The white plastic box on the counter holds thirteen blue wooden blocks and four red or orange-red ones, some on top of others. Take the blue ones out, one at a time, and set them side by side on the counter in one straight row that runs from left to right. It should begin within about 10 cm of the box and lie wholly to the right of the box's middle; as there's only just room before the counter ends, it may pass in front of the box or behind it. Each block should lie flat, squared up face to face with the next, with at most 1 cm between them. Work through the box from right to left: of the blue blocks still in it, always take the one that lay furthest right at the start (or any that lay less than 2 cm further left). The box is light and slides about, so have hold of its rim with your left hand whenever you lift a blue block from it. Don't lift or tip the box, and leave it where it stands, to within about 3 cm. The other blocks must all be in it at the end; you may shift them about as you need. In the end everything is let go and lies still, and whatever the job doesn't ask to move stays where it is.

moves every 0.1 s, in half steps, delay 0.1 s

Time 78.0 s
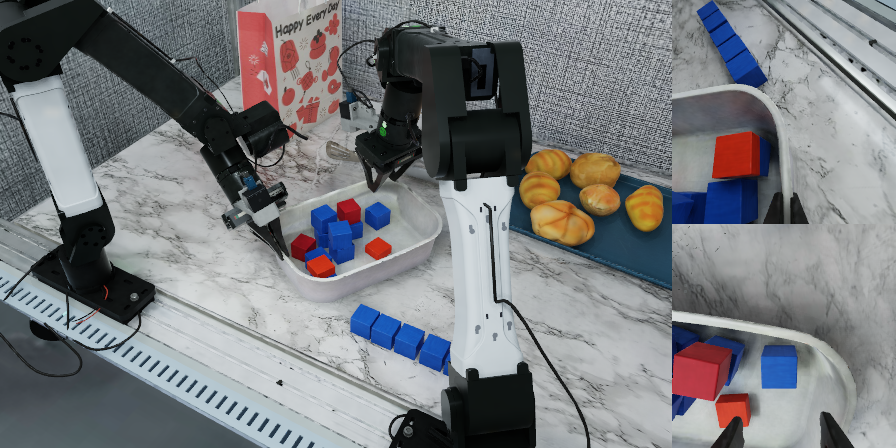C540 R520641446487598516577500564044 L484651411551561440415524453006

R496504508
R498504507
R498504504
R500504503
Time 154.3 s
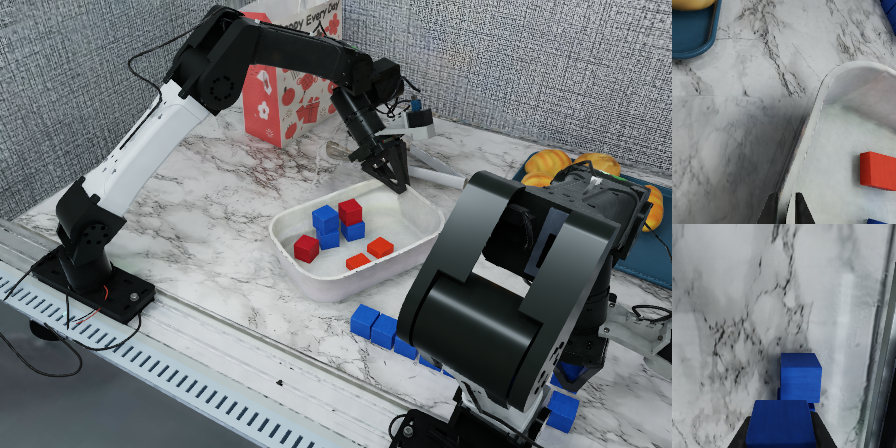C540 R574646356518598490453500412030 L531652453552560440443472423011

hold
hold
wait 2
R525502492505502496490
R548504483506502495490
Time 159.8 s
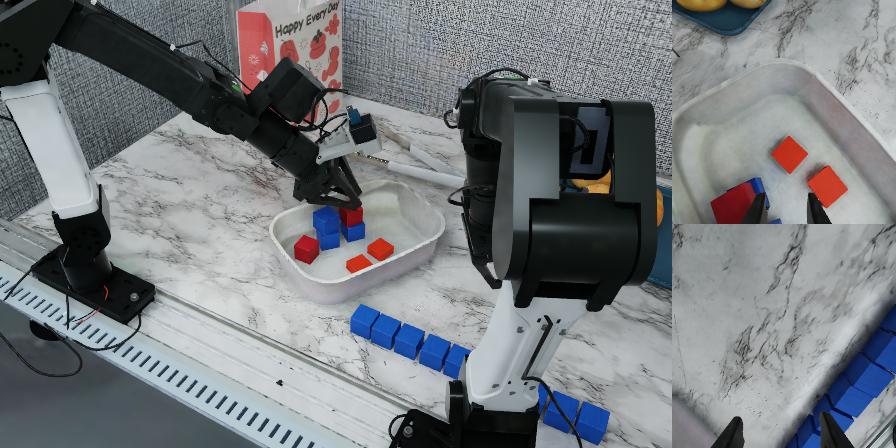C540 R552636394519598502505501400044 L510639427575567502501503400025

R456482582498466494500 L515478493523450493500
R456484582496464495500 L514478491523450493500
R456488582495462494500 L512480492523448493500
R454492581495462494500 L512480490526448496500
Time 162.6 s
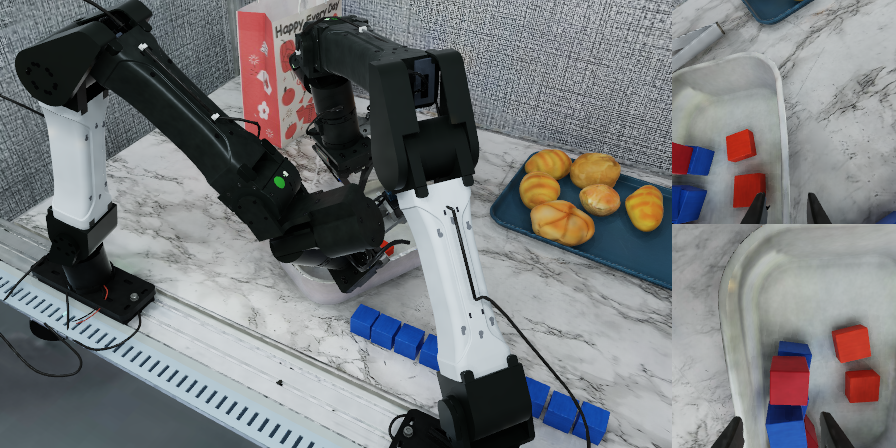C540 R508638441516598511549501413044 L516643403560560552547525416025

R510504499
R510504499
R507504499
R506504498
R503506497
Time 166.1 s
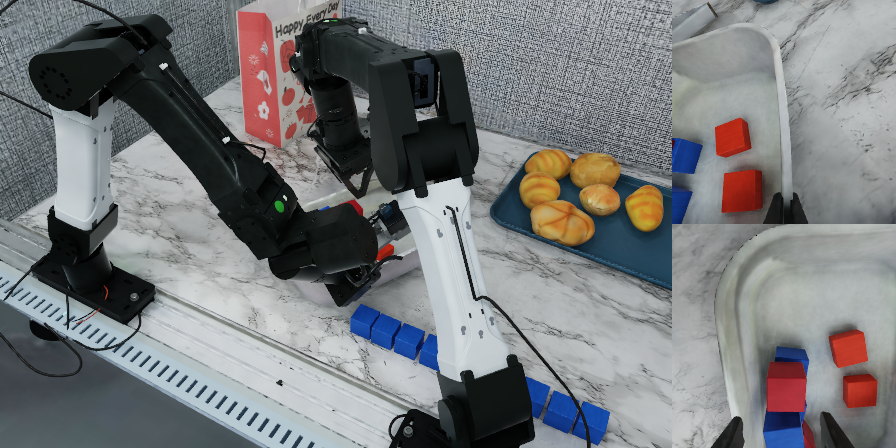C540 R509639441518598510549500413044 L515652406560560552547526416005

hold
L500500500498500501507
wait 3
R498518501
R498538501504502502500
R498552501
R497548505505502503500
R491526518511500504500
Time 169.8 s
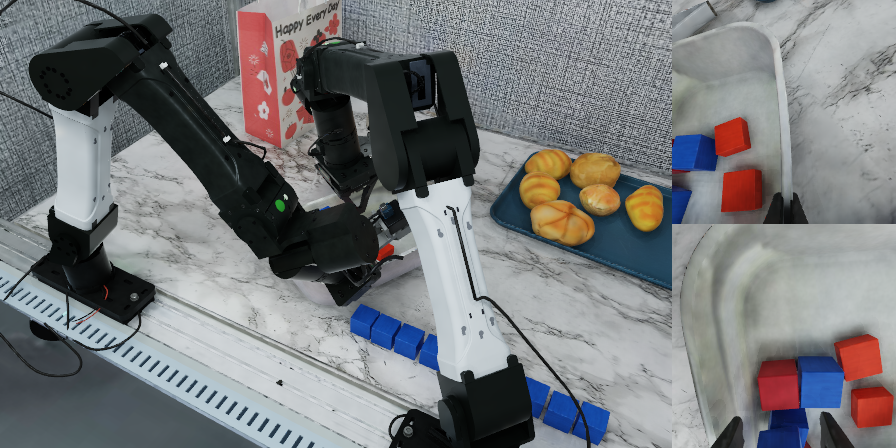C540 R509645441518598510548500412044 L515652406560561552547525416005

R502474496
R503486495
R503488497
R503488500
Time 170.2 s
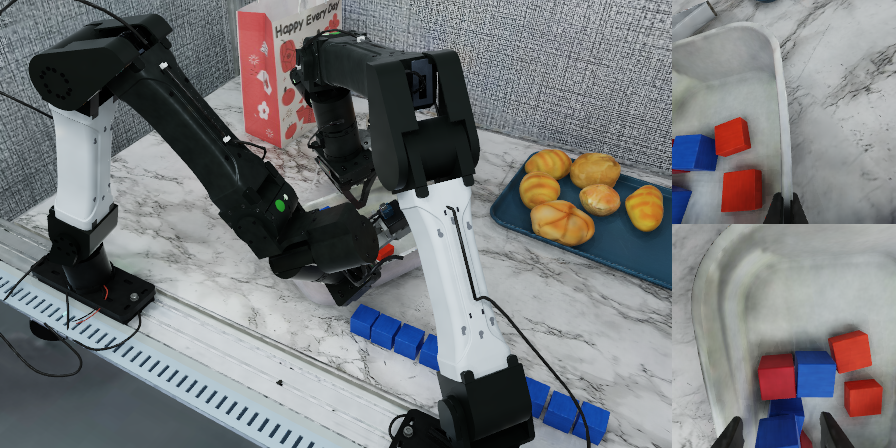C540 R509643440518598509548499412044 L515652406560561552547525416005

R501488502
R501488502
R500490503
R501494502
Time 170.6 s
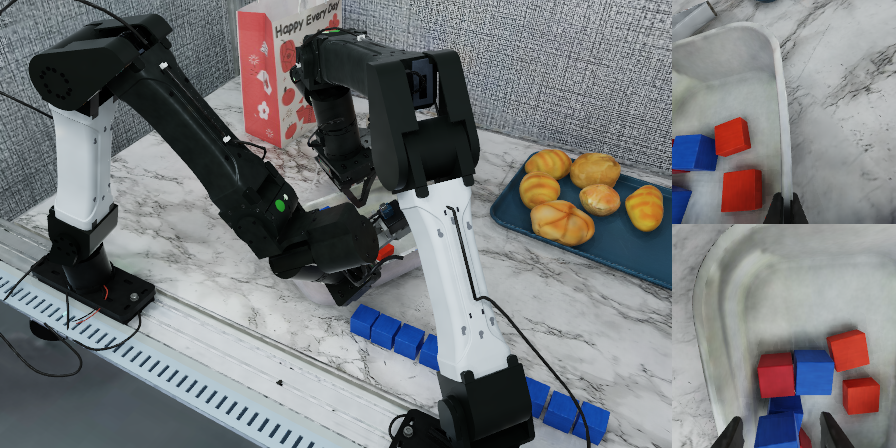C540 R509642440518598509548499412044 L515652406560561552547525416005

R501496502
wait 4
R503498503507472499500
R502500506512446498500
R503502500513422497500
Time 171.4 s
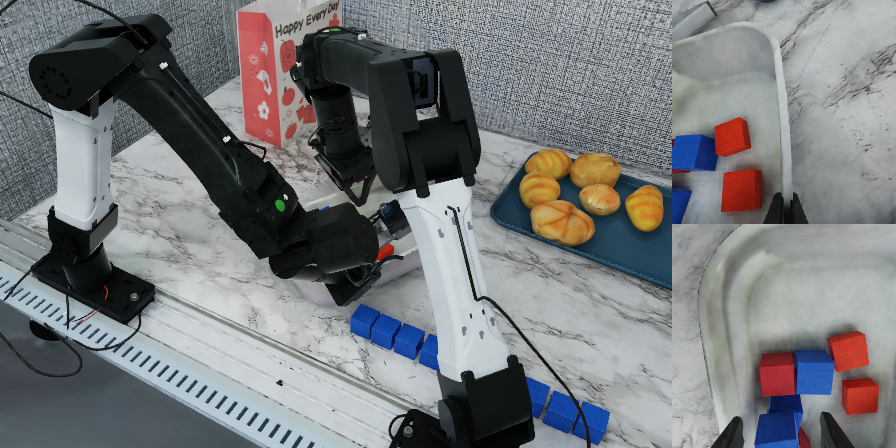C540 R510642439518598511555499417044 L515652406560561552547525416005

R500500506515410496500
R498504510515404496500
R496508511513400494500
R495510512515400496500
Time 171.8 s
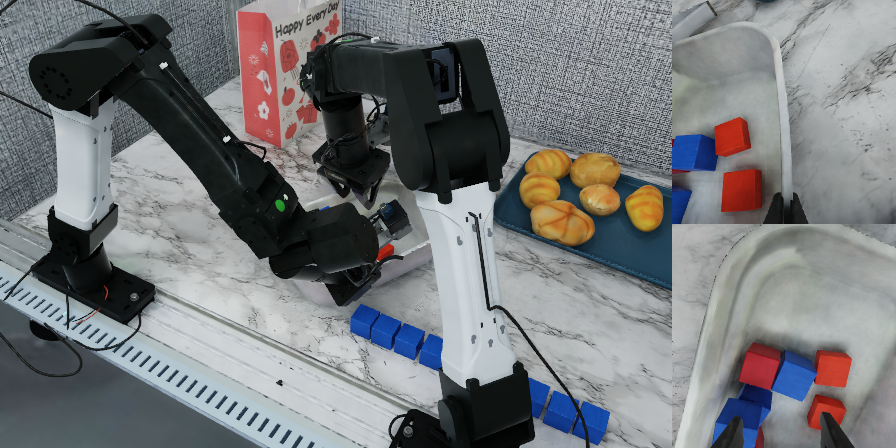C540 R511641436514597521585500447044 L515652406560561552547525416005

R493510511514398498500
R492510509513398500500
R489510509513396502500
R488512508514396504500
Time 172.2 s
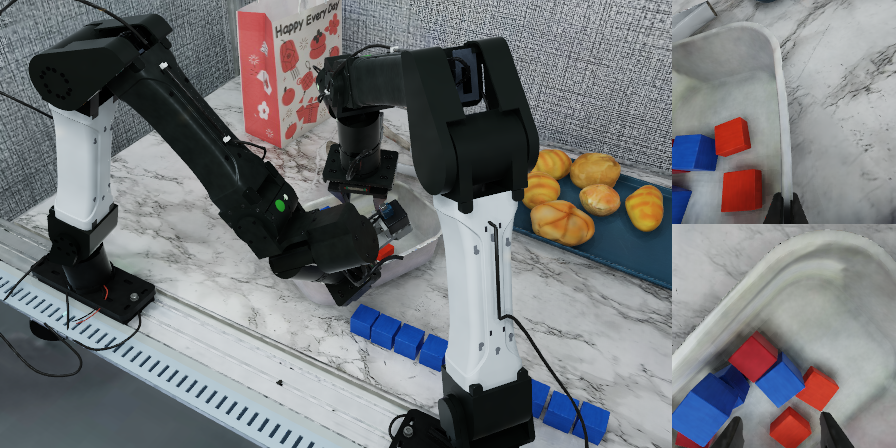C540 R512642434504596528600499490044 L515652406560561552547525416005

R488514508514396504500
R487524506514406504500
R486532509514416504500
R484542506511442504500
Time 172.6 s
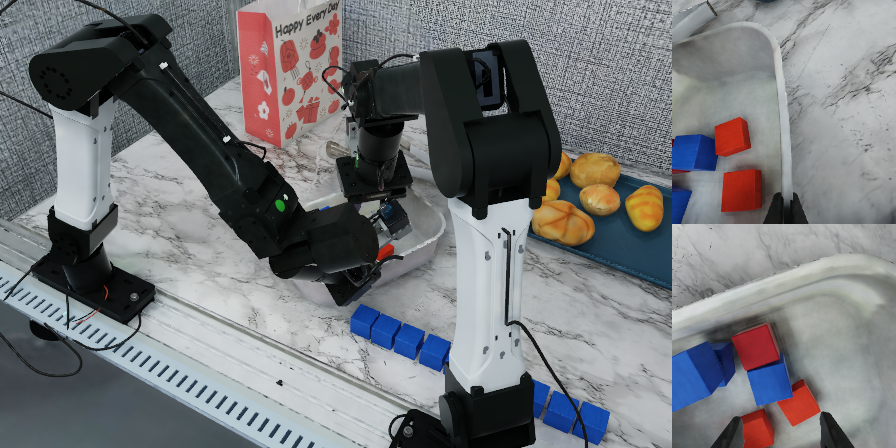C540 R514645433492595530595498532044 L515652406560561552547525416005

R482544507508462506500
R482540507506478508500
R485538507504486507500
R487532506501490507500
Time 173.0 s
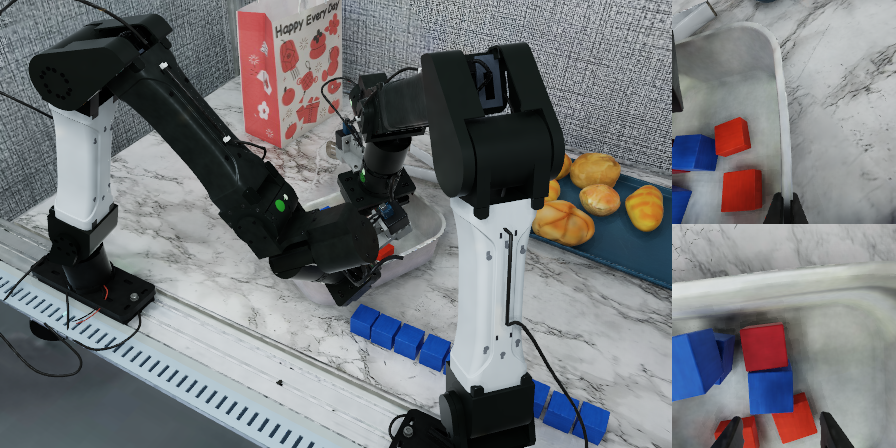C540 R514649432488594531589496545044 L515652406560561552547525416005

R488528505500492506500
R488528502498494507500
R490528501498496507500
R490530501498496507500
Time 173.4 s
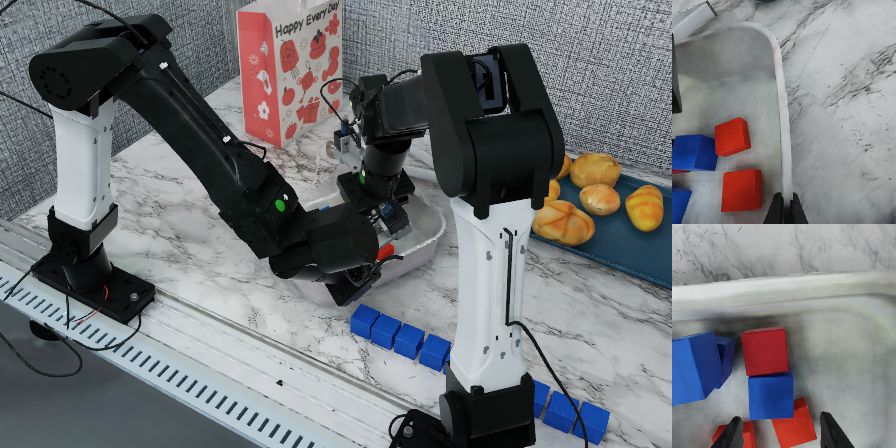C540 R513649433488594532589496546044 L515652406560561552547525416005

R492530499498496507500
R493528498497496505500
R494520500
R496510501
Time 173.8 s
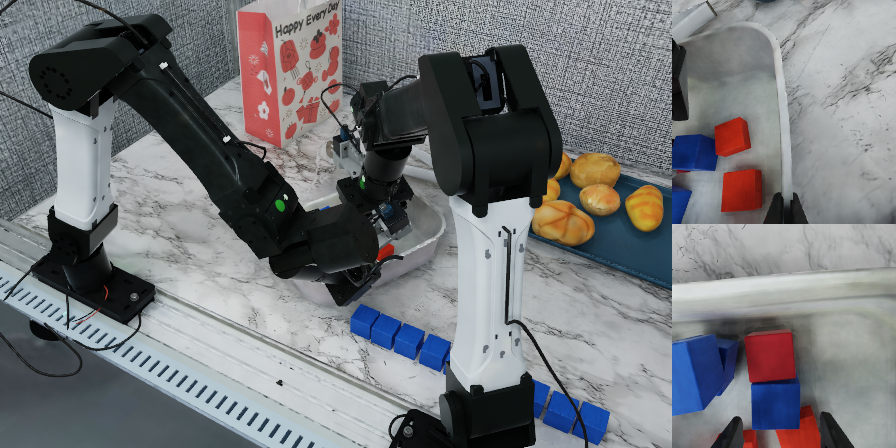C540 R512652433485594530588499547044 L515652406560561552547525416005

hold
hold
hold
hold
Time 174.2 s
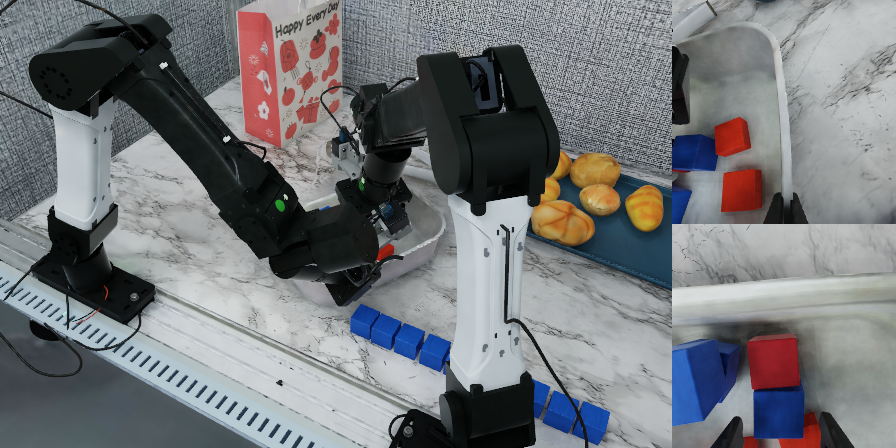C540 R512652433484594531588499548044 L515652406560561552547525416005

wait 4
R497502500
R493504504
R493510504
R495516504
R497516505
R497518505
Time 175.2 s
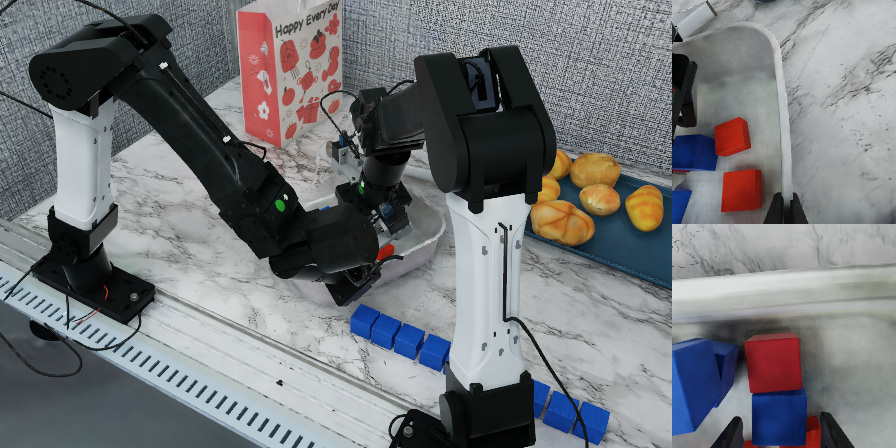C540 R512655433485594529588500548044 L515652406560561552547525416005

R497518503
R498516504
R497508505
R495502507
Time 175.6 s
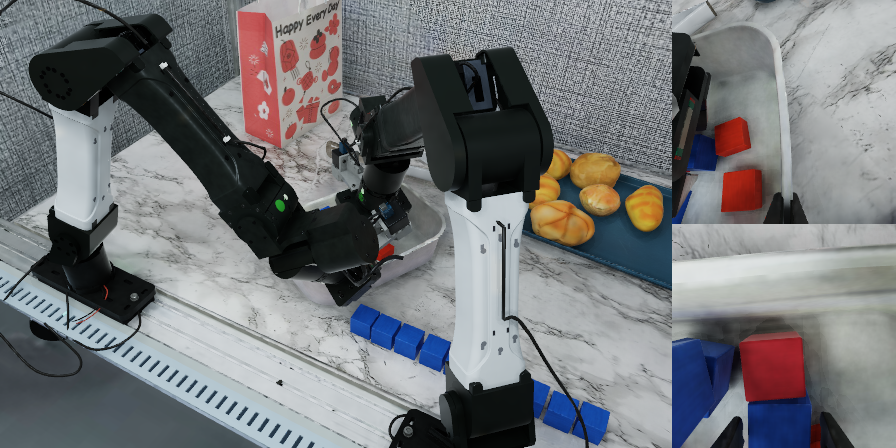C540 R512658432485594529588500548044 L515652406560561552547525416005

R495500507
R497500505
R498500504
hold
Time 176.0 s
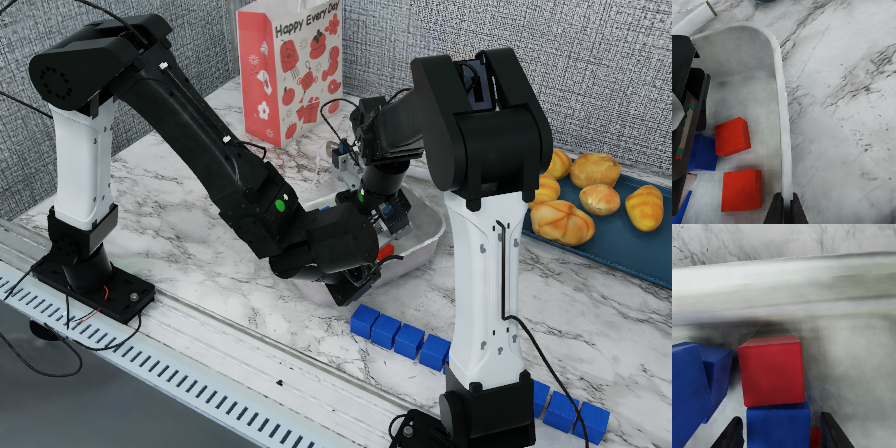C540 R512658433484594530588499548044 L515652406560561552547525416005

hold
hold
hold
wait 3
R500500500500500500472
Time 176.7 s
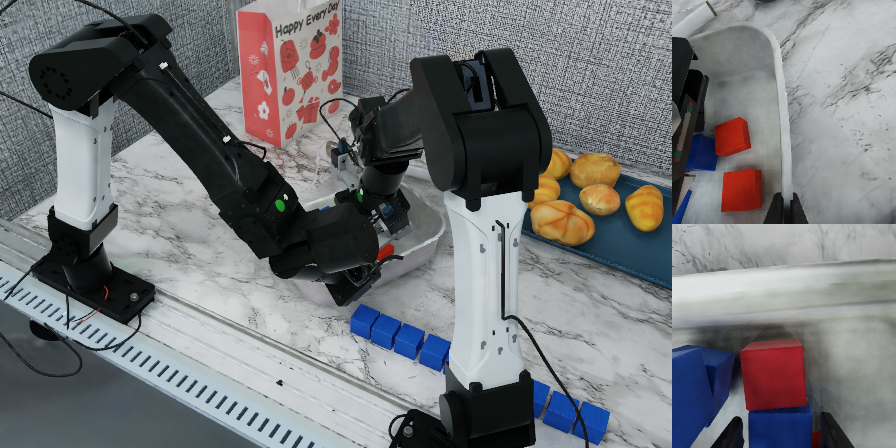C540 R512658433484594530588499548044 L515652406560561552547525416005

R500500500500500500472
R500500500500500500485
R500500500500500500486
R500500500500500500486
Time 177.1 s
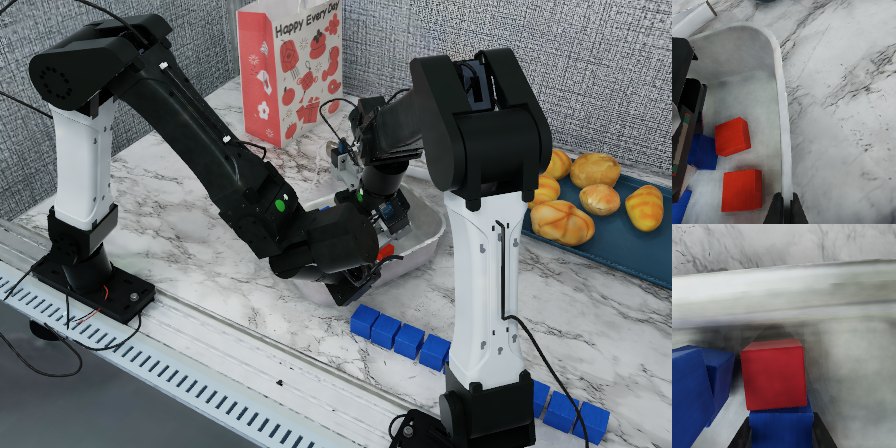C540 R512658433484594530588499548030 L515652406560561552547525416005

R500500500500500500486
R500492494497500500490
R502484490496500498490
R502464487493500498490
R503444485493500498490
R504414486493500498490
R502386490
R510348497507500502490
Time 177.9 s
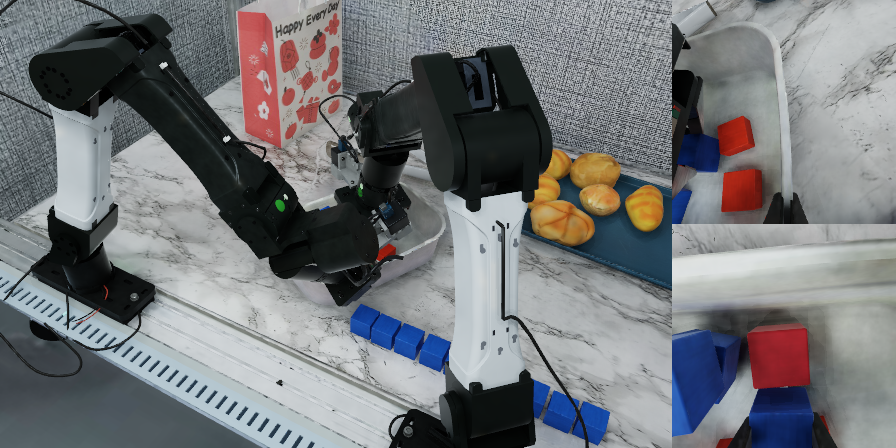C540 R512652431486596524588501548030 L515652406560561552547525416005

R520324499514500504490
R569362470511508501490
R617410440506518498490
R640460408499544496490
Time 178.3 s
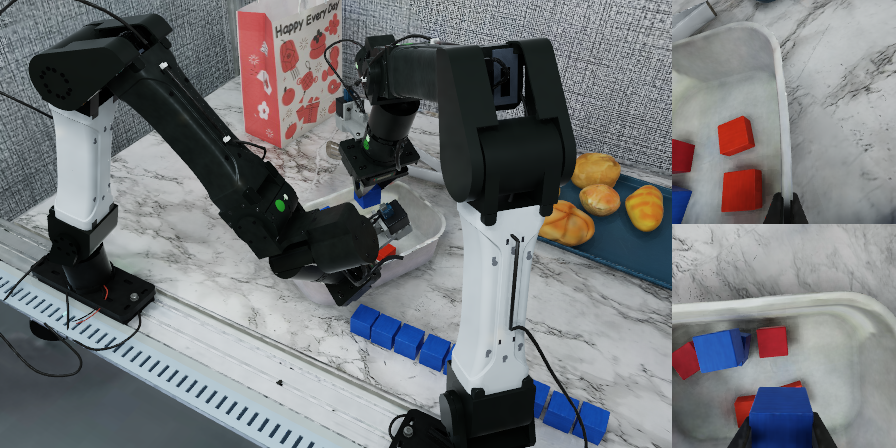C540 R519632431486593533590499543030 L515652406560561552547525416005

R631484397495564497490
R600486402499578498490
R584480410503586500490
R575478413504594499490
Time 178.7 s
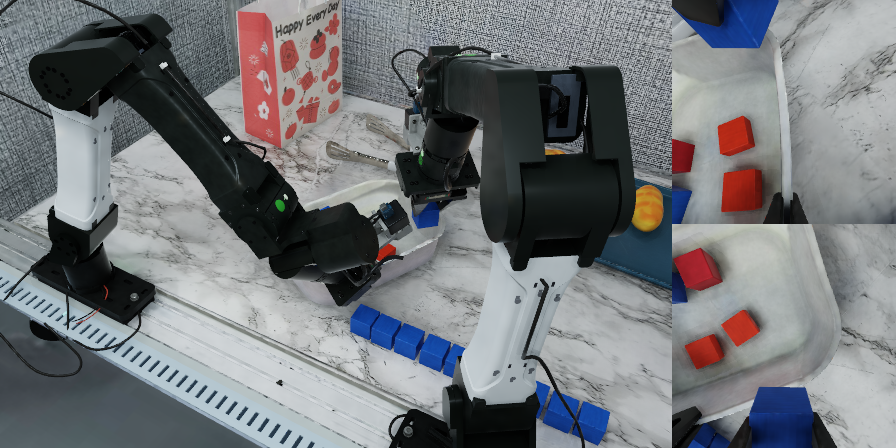C540 R536632415498595531599498511030 L515652406560561552547525416005

R575480413504598499490
R570484412503602500490
R569486408502604499490
R567488409502604499490
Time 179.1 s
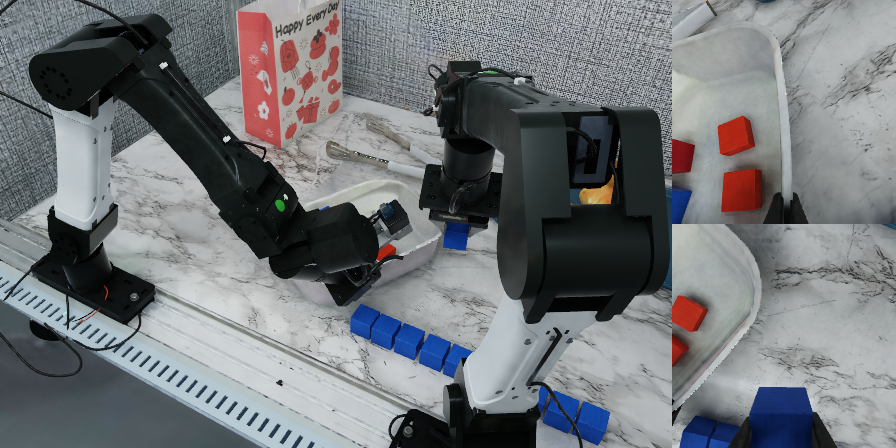C540 R546631403513595529593498465030 L515652406560561552547525416005

R566488408503604497490
R566488405502604496490
R565488403502604496490
R565488400502604496490
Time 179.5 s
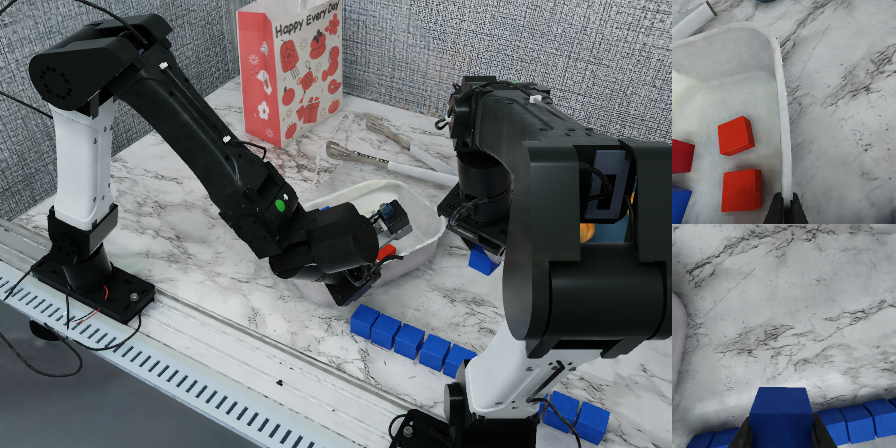C540 R554631391525595520566499425030 L515652406560561552547525416005

R564490399499604496490
R564490396500604494490
R563492394500602494490
R566498392500602494490
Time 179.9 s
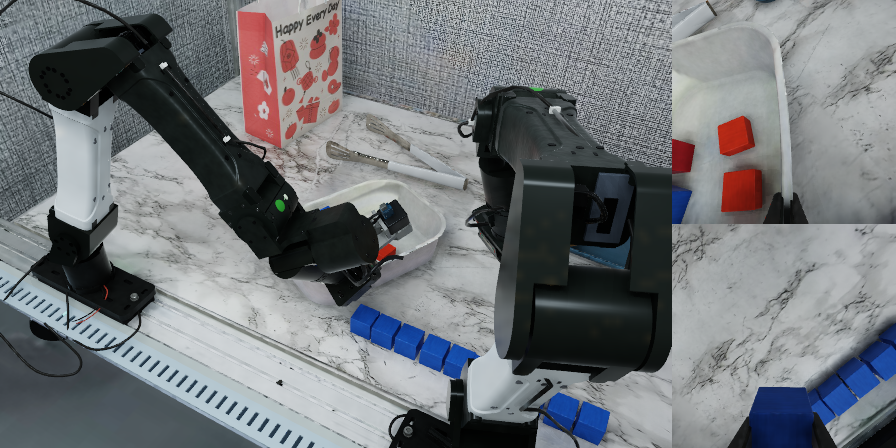C540 R563631379531595506520500402030 L515652406560561552547525416005

R566502389502600493490
R566516389500594494490
R565528388500586494490
R555532401498562494490
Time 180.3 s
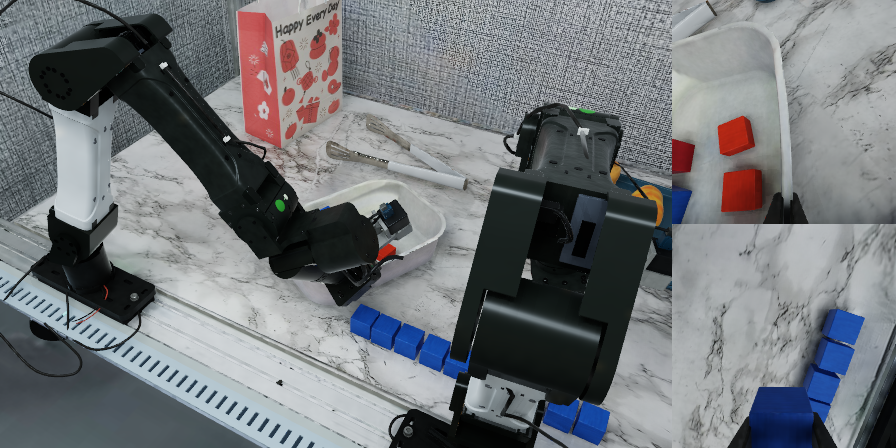C540 R575635363530595490467500405030 L515652406560561552547525415005

R545532420499538493490
R528528453499514493490
R516528476499500493490
R508524491498494494490
